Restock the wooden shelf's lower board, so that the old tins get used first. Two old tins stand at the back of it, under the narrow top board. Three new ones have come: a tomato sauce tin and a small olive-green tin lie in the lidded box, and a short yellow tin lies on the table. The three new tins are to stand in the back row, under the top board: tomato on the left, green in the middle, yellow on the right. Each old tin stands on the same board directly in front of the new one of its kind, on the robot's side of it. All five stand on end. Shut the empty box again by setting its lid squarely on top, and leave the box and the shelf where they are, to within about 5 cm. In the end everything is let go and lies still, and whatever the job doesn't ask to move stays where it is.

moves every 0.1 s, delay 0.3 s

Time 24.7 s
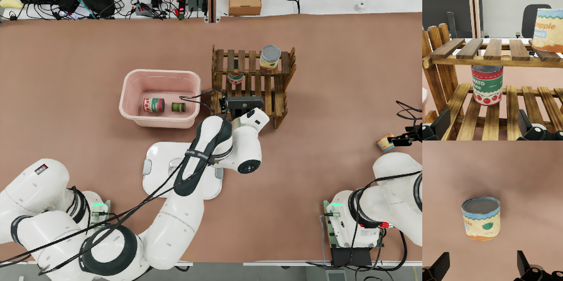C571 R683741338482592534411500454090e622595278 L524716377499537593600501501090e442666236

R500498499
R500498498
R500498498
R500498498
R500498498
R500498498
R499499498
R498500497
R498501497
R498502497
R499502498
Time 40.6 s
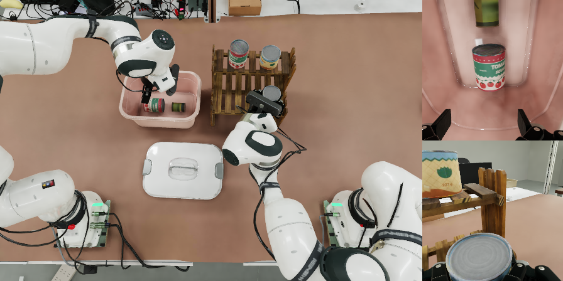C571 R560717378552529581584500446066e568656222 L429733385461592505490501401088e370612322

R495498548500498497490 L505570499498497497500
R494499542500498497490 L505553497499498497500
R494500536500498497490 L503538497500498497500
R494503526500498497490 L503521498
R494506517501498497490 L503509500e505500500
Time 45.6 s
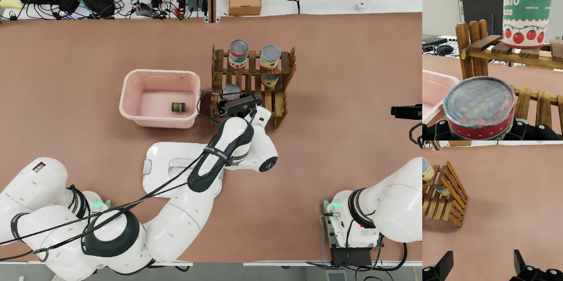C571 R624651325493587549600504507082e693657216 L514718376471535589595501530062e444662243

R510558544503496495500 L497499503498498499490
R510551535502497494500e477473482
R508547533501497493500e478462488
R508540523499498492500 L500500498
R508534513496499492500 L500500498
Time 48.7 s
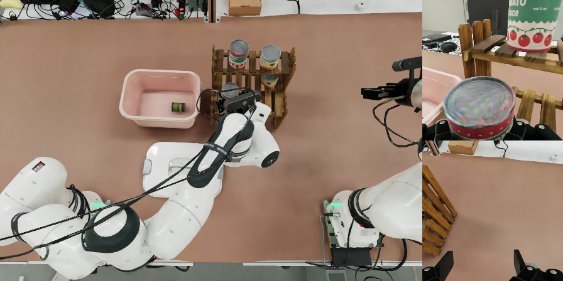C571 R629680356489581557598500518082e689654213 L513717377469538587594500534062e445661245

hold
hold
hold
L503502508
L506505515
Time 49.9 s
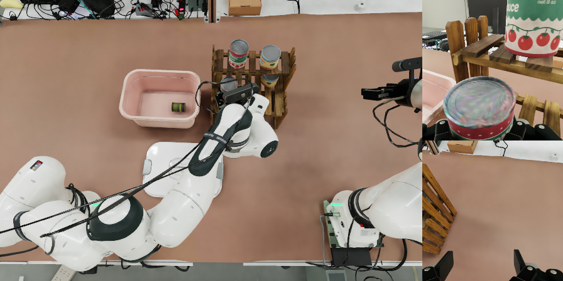C571 R629681356490582557598500518082e689654213 L512719387468540586594499535062e447661252

L513506540503502503490
L511508530503502503490
L509511521503502502490
L507512512503502502490
L506512506503502502490
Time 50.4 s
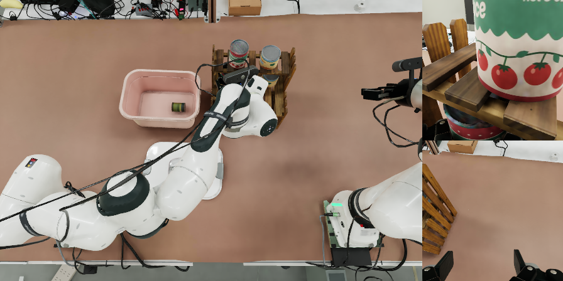C571 R629681356490582557598500518082e689654213 L513719402468540586593499536062e450664265

L507509504503502502490
L507506505503502501490
L507504505503501501490
L506503505503501501490
L506503505503501501518
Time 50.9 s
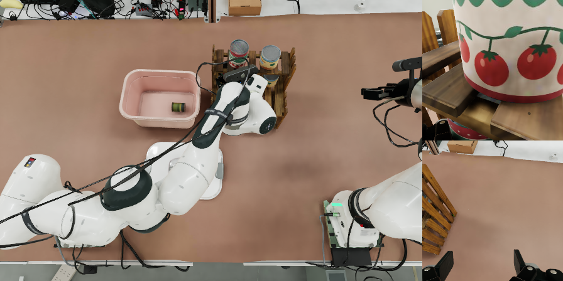C571 R629681356490582557598500518082e689654213 L513722405468540586594500535062e450666268

L506503505503501501518
L503502505503501501518
L500500505502500500516
L501497497e500499497
L503495489
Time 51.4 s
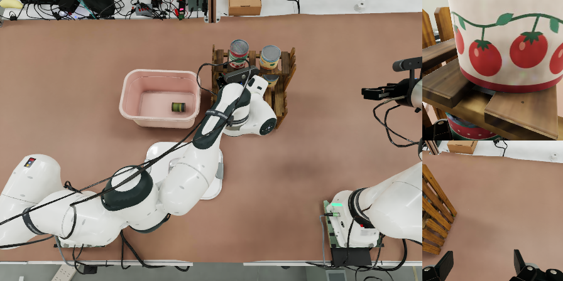C571 R629681356490582557598500518082e689654213 L514723405468539586594501534071e450667268

L508493475
L511491462
L511489450500497499500
L510487442499496499500
L497485443495490497500
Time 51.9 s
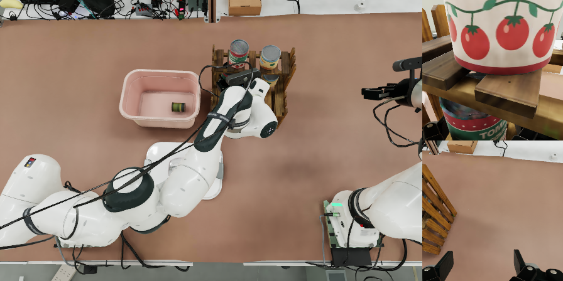C571 R629681356490582557598500518082e689654213 L516723402469538587594501533080e450668267

L486484446491486495500
L469482449486479491500
L458480450481475488500
L450482451477473484500
L446484451475472481500
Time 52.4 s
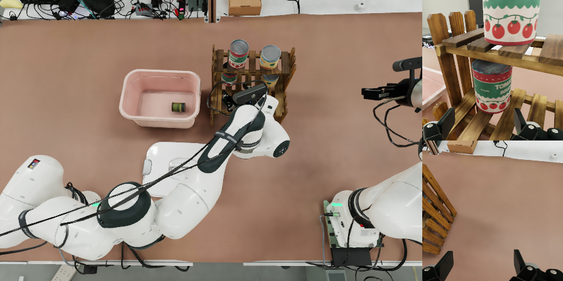C571 R629681356490582557598500518082e689654213 L518720383463540584592501540080e449664258

L443492455473471477500
L442498458472471474500
L441506467472472471500
L441510474473473469500
L442516483475474466500e456430510
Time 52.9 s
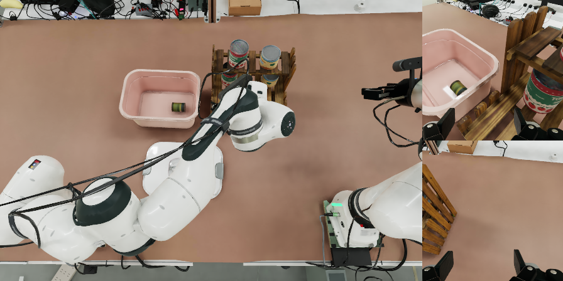C571 R629681356490582557598500518082e689654213 L503714369451567556574498567080e444648257

L445520489477475464500e453434514
L447525496479476464500
L450528500481478464500
L454529505483480464500
L457529510486481464500
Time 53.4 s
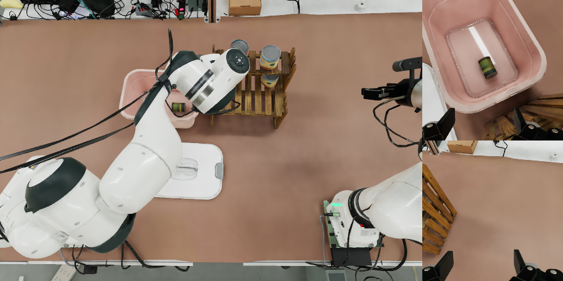C571 R629681356490582557598500518082e689654213 L484716369471594519545496589080e434627263

L464524509488485468500
L472521506491488472500
L482518502493492477500
L489516502494494480500
L499511495496498487500
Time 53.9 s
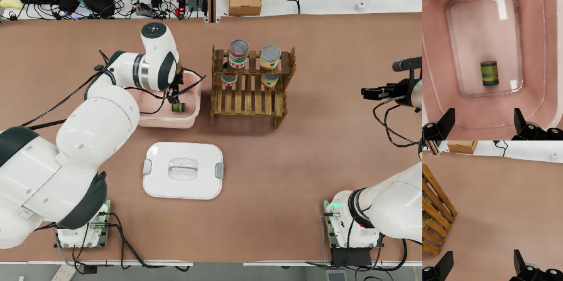C571 R629681356490582557598500518082e689654213 L464726380509600502516496599080e422614274

L506506491497500491500
L512502486498502495500
L516500484498503496500
L515500484498504496500
L514500485498504496500
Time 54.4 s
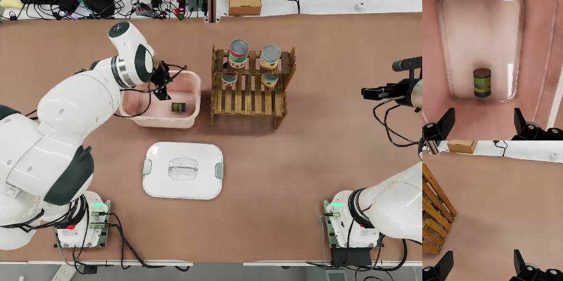C571 R629681356490582557598500518082e689653213 L456730386526597500505498600080e416610283

L511499487498503496500
L506499491499502497500
L501499495
L499500498
hold
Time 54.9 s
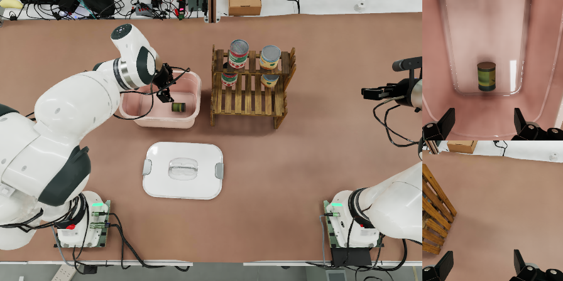C571 R629681356490582557598500518082e689653213 L460730383528596499507499600080e415609283

hold
hold
hold
hold
hold
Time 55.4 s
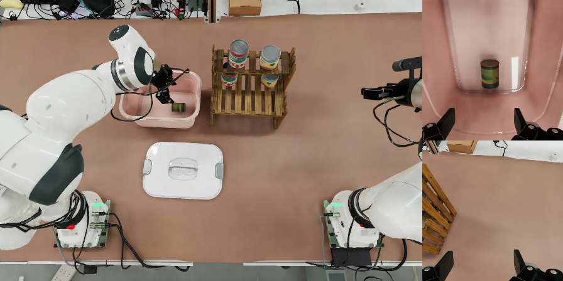C571 R629681356490582557598500518082e689653213 L460730382530595498508500600080e413608283

hold
hold
hold
hold
hold
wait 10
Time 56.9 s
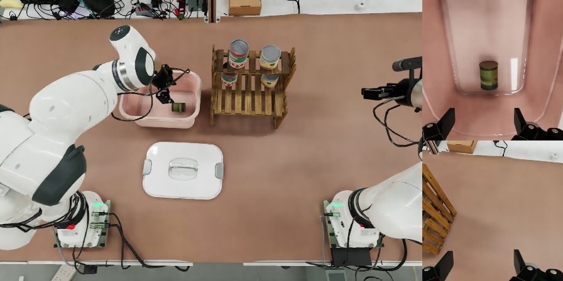C571 R629681356490582557598500518082e689653213 L460731382529596498508499600080e414608283

L501506501499499499500
L503512503499499497500
L504529505499500495500
L503543507499501494500
L500559508500501495500
L498570509500501497500
L498567507
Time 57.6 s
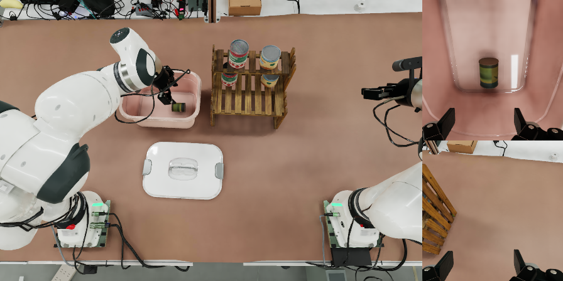C571 R629681356490582557598500518082e689653213 L462734382533594497507500600080e416610285

L499561506
L500544503e524530510
L500529499e516520504
L502513499
L503501499
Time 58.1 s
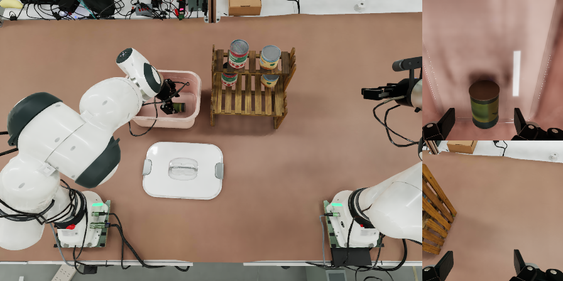C571 R629681356490582557598500518082e689653213 L460758383537593496506502600080e426621294

L505494500
L505492500501501497500
L505492500501501498472
L504492499501501498472
L503492499501501498460
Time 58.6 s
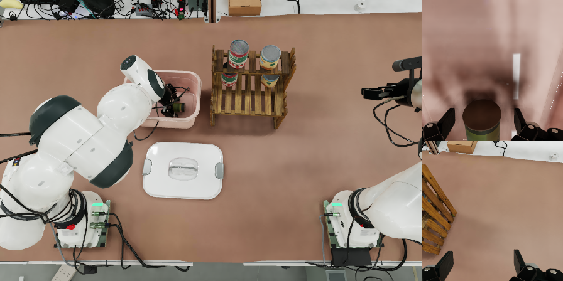C571 R629681356490582557598500518082e689653213 L459766383535593497507501600080e430627295

L503493499501501498460
L500495494500501499460
L498497492500500499460
L496489491500500499460
L496481490500500499460
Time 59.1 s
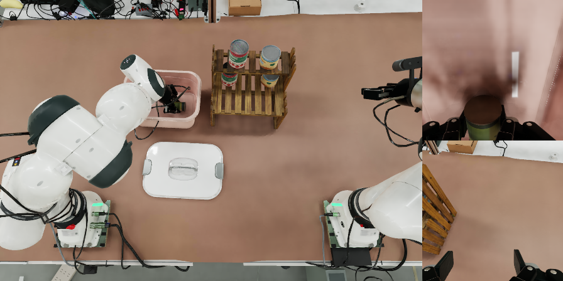C571 R629681356490582557598500518082e689653213 L460764383537593497508500600042e430626295

L496462492500501501490
L496447493500503503490
L496440491500509511490
L497440488500513516490
L499445485502519522490e494484463
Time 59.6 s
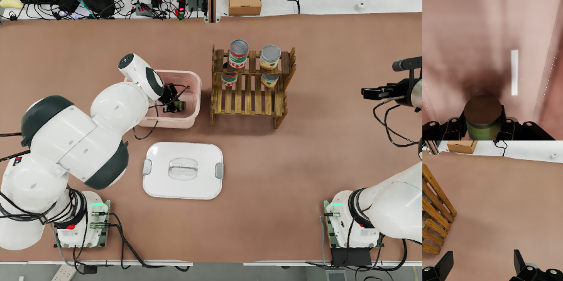C571 R629681356490582557598500518082e689653213 L461759383537593498509498600042e428624292

L500451485504523527490e504495460
L503453487508526531490
L506452490511527533490
L510451493516528532490
L512450496519528532490
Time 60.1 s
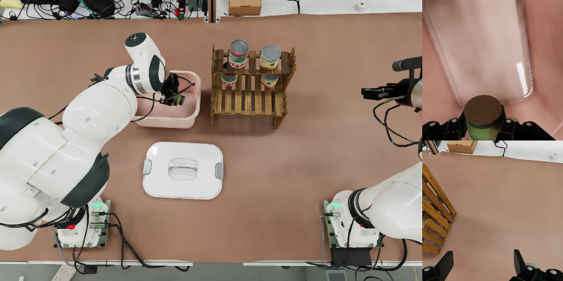C571 R629681356490582557598500518082e689653213 L461738379517598496533498594042e423615281

L519451498522527530490
L525452500523526529490
L540457504524524526490
L551461508524523523490
L559470512524521520490
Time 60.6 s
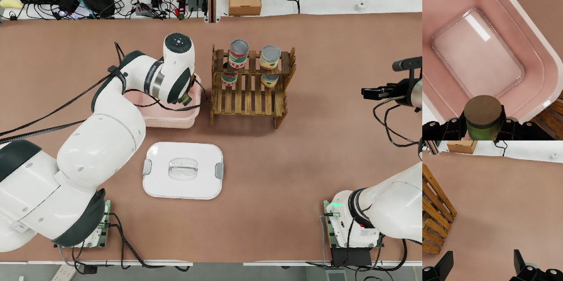C571 R629681356490582557598500518082e689653213 L470720373489598513568498573042e424616265

L564477515523521519490
L565487516525521518490
L565493517528523518490e536561479
L564499520531524516490e534566475
L561502521534524515490
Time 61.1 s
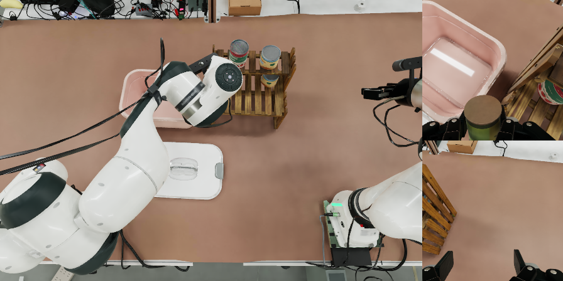C571 R629681356490582557598500518082e689653213 L494708370481589542588497548042e430625252

L557507519536524513490
L555509516537524511490
L546510514533521509490
L538509512530517506490
L531509511525512503490
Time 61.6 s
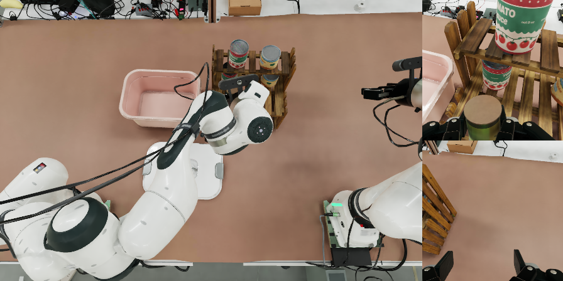C571 R629681356490582557598500518082e689653213 L519710371490568573599497517042e439643244

L527508510523510501490
L518502510517506501490
L509497510513503501490
L502493510510500501490
L500490509508499500490
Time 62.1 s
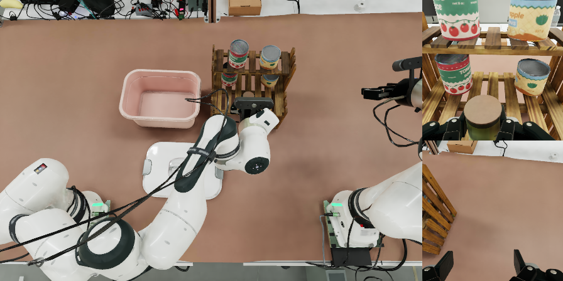C571 R629681356490582557598500518082e689653213 L534717371505547588600499494042e442662238

L498490509507499500490
L497492509507499500490
L497496508506499500490
L498499506504499500490
L499501504
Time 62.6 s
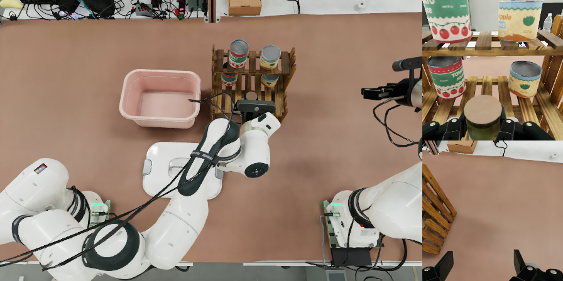C571 R629681356490582557598500518082e689653213 L536717372507542591600500492042e443667238

hold
hold
hold
hold
hold
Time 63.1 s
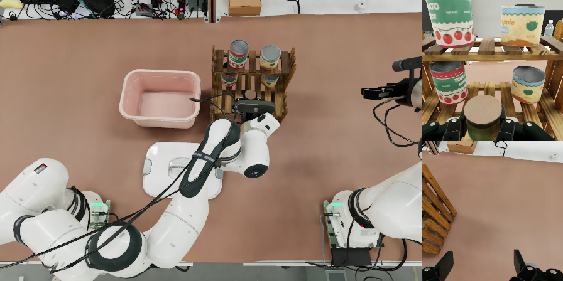C571 R629681356490582557598500518082e689653213 L535716374506537593600501493042e443669238

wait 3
L502502506499498500490
L505504513499497500490
L506505526499494500490
L506507537499493500490
L507509545499494500490
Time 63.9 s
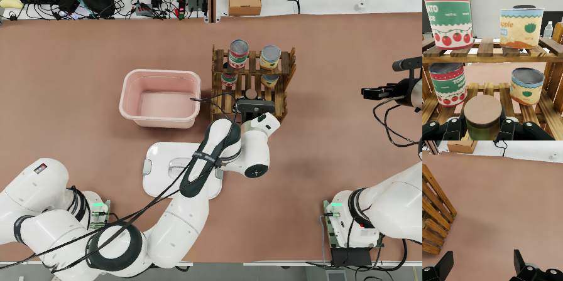C571 R629681356490582557598500518082e689653213 L536716374506537593600501493042e444670239

L508510549500496500490
L507509547e511504548
L506508544e508502545
L505509535
L505509529
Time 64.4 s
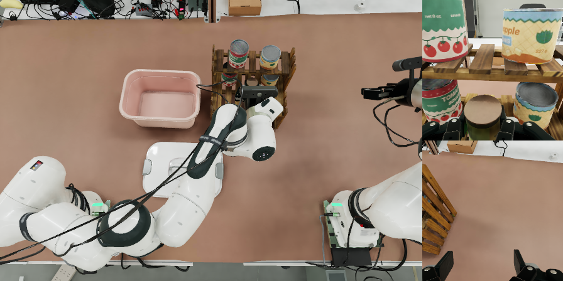C571 R629681356490582557598500518082e689653213 L537716389501537593600500499042e448671252

L504510517
L503511508
L502511500
L501511495
L501508495e500498498
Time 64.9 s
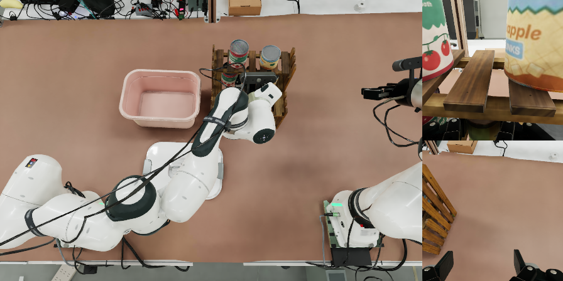C571 R629681356490582557598500518082e689653213 L537719402499537593600501501042e450672265

L501505495e500496498
L501503496
L501502496
L501502496498501499516
L501502496498501499516
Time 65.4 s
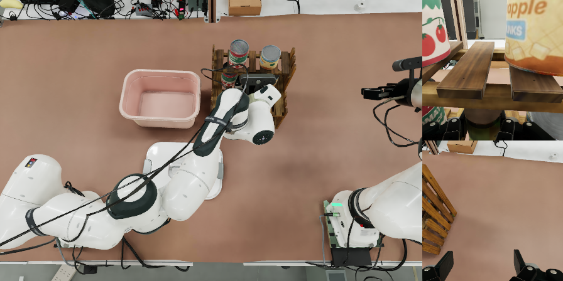C571 R629681356490582557598500518082e689653213 L537721402499536593600501500042e450673266

L498502496498501499516
L495501497498500499514
L492498490
L491495483
L492493467
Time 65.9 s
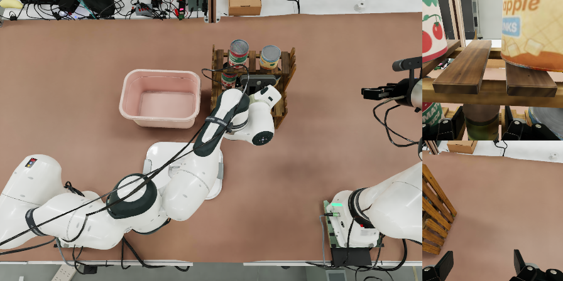C571 R629681356490582557598500518082e689653213 L538722402500536593600501499057e450673265

L492491454e493480458
L491486442e489475449
L488481435498497500500
L481465443495495500500
L474450454493493501500
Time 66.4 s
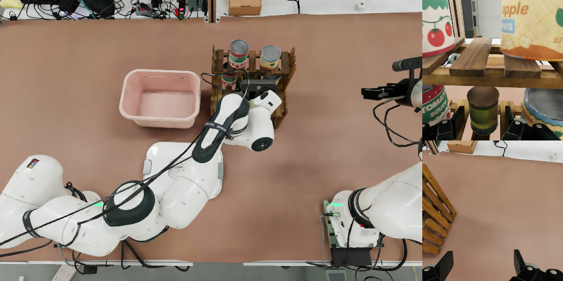C571 R629681356490582557598500518082e689653213 L539721394502537593600500498058e449670259

L469430480492492501532
L466417501490491501532
L465421513489493502531
L466429516489494502519
L473449512491496502507e487462509
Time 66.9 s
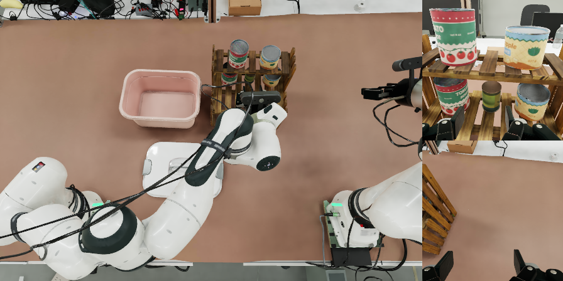C571 R629681356490582557598500518082e689653213 L535705377498540592600498503064e444657246

L480465508493498502500e491475507
L488483503495499503500
L493494499497499504500
L495500498498500504500
L497500497499500503500
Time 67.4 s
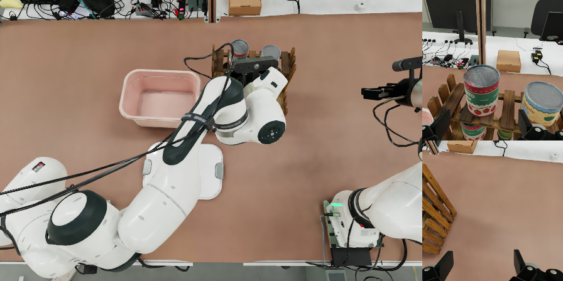C571 R629681356490582557598500518082e689653213 L527681383493548587599497510090e439640249

L498500497499500503500
L498500497499500503500
L498500497
L499499498
L500499499
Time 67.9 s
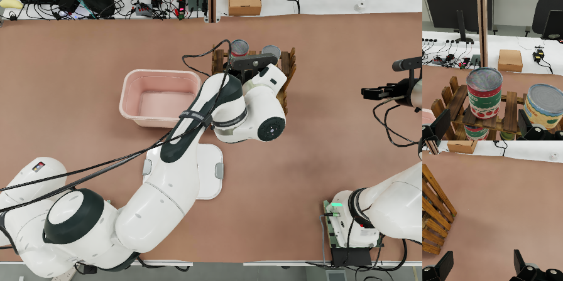C571 R629681356490582557598500518082e689653213 L525681383492549587599498510090e439639250

L500498500
L500498501
L500498501
hold
hold
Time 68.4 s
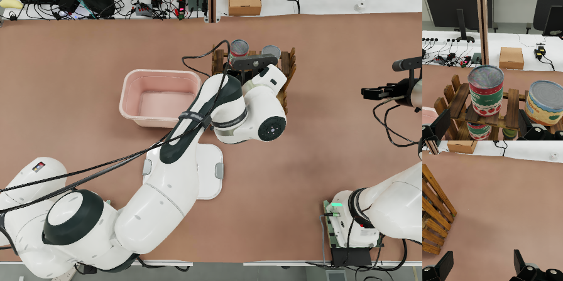C571 R629681356490582557598500518082e689653213 L525681382491551586600500510090e439639249

hold
hold
hold
hold
hold
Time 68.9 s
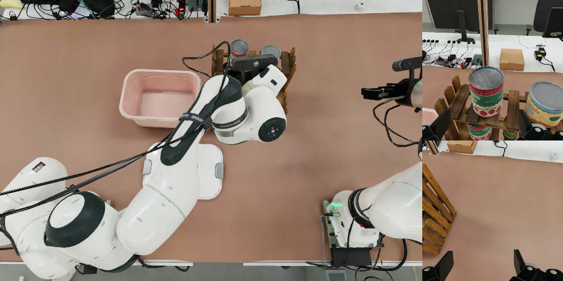C571 R629681356490582557598500518082e689653213 L525681382491550586599501510090e439640249

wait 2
L502502502496500499500
L503502503492500499500
L502499513486500498500
L501496522481500498500
L502500533481501497500
L503502540484502496500
L504512541488502496500
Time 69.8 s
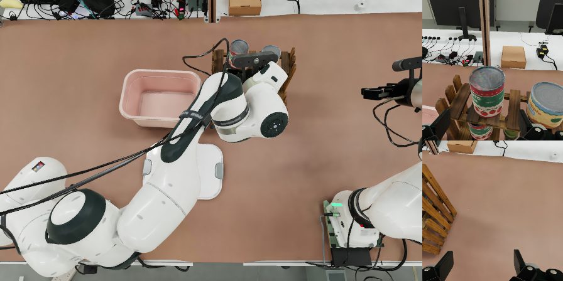C571 R629681356490582557598500518082e689653213 L524681383489554584599501512090e439640252

L503522538492502497500
L502524527495502497500
L501521519497503497500
L504510510499503498500
L505503504500503498500
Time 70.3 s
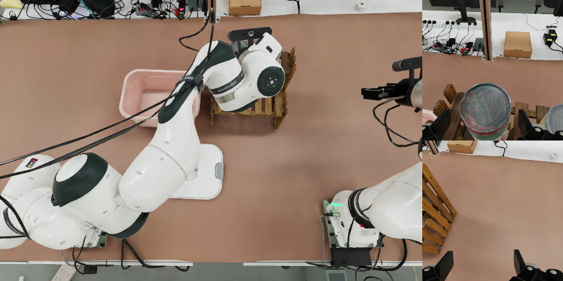C571 R629681356490582557598500518082e689653213 L522686399489566575599502513090e441637267

L506498500500503498500
L507497499500503497500
L507497499500503497500
L506497499500502498500
L504498499500502498483
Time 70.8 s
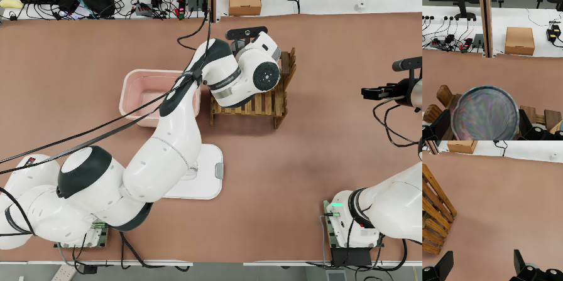C571 R629681356490582557598500518082e689653213 L521690403489567574599502513090e442638271

L502498499499501499483
L501499499499501499460
L499500498499500499460
L498500497499500499460
L496501496499500499460
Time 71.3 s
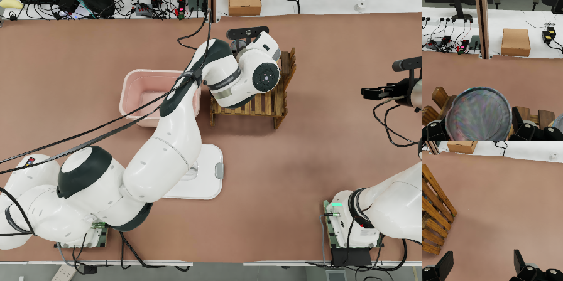C571 R629681356490582557598500518082e689653213 L523689403491566575599501511074e442638271

L494493495499500500460
L492486493499500500460
L491478479
L490472466498500501490
L488474444498500501490
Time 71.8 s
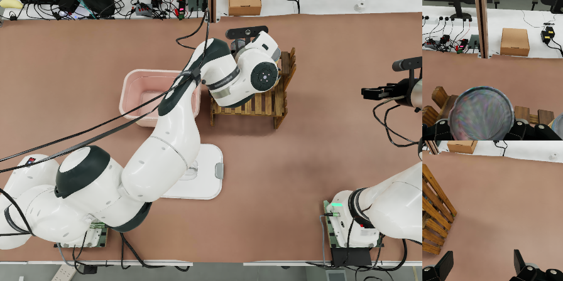C571 R629681356490582557598500518082e689653213 L523689402493567574599500510062e441637270

L486479427497500502490
L484501426498499502490
L482521433499498503490e483492446
L480547459502496502490e496509459
L479565483504495502490
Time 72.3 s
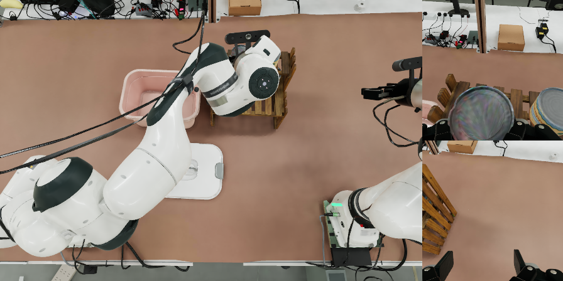C571 R629681356490582557598500518082e689653213 L523682387496570572600498507062e436631261

L482567505506495501490
L485564518508496500490
L489549520508496500490
L492536518508497500490
L497518513506497500490
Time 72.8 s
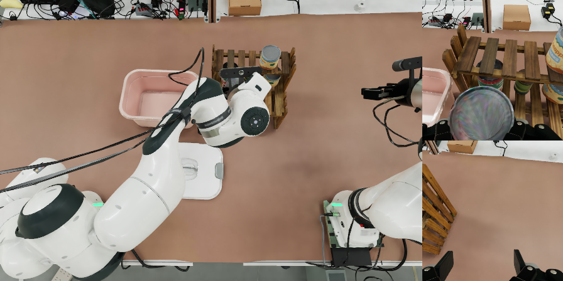C571 R629681356490582557598500518082e689653213 L517701372494572569600501507062e433630249

L500506509505497499490
L503499506504498499490
L503496505504498498490
L503496505504498498490
L502497505504497499490
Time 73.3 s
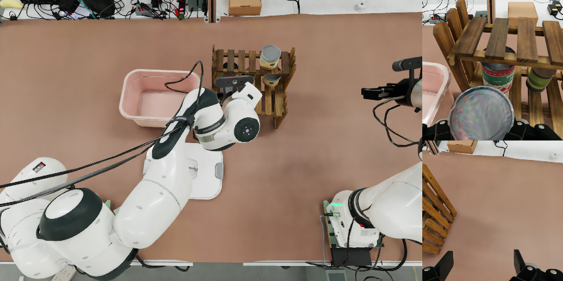C571 R629681356490582557598500518082e689653213 L514714375493569572600502508062e437637248

L501497505503498499490
L501497505503498500490
L502497504
L502497503
L502499501
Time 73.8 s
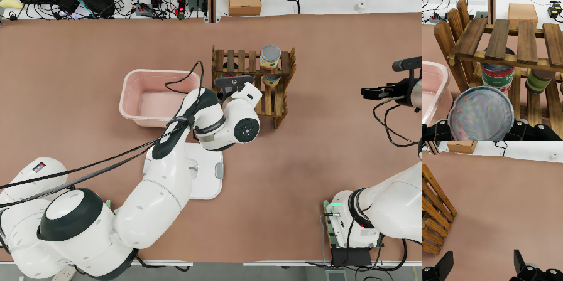C571 R629681356490582557598500518082e689653213 L514714376493569572600500510062e437637248

hold
hold
L498500499
L498500499
hold
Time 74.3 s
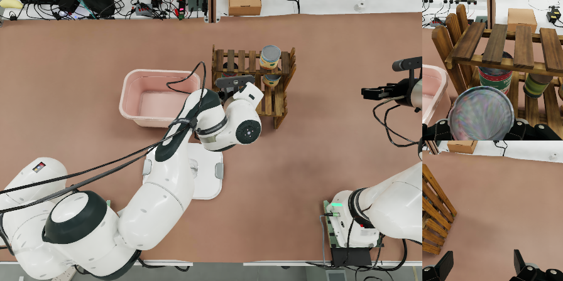C571 R629681356490582557598500518082e689653213 L515713377493566574599500510062e438639247

hold
hold
hold
L503505507
L506510514
